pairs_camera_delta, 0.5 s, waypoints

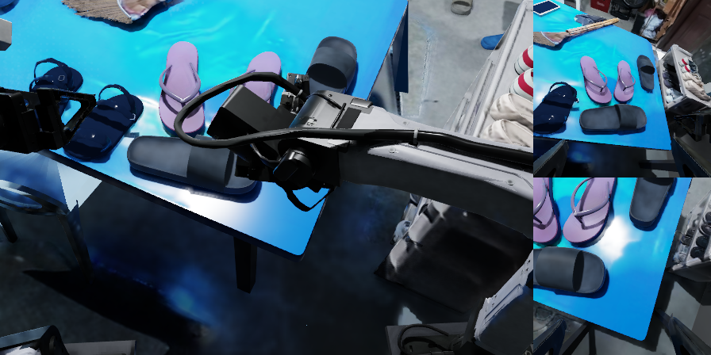R 26 -29 662, -1 -8 100, 99 11 2, 92. L -257 -94 538, 45 -40 79, 89 12 -45, 92. Camera 729, 4 -50 -86

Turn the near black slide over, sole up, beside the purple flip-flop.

R: position x=-63 y=+0 z=+17 rotation rx=+4.1 ry=-0.6 rz=+4.9 | L: position x=+27 y=+2 z=-5 rotation rx=+5.3 ry=+8.2 rz=+1.1
